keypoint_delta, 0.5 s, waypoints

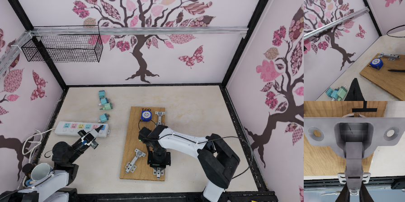R 26 822 255, -2 96 -27, 100 0 -7, 16. L -241 676 399, 64 -9 76, 69 52 -51, 0. Camera 883, -1 77 63, 100 1 0

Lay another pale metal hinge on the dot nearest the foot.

R501520500516499498485499500 L500500500500500500500500500
